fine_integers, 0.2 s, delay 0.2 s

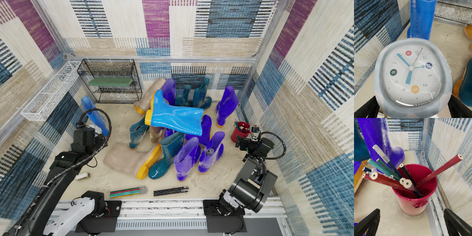R 335 -480 129, 91 -11 -39, -11 -99 1, 92. L 258 347 224, 70 37 -60, 44 -90 -3, 90. Camera -133 -68 868, 64 -1 -77, -1 -100 1
33484,-47956,12878,25548,-1367,16923,9190,25822,34686,22434,-25570,-5770,-12579,9019

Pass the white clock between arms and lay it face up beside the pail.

30541,-43773,18894,26573,1482,17497,9260,25224,30469,26145,-27449,-2023,-13650,8012
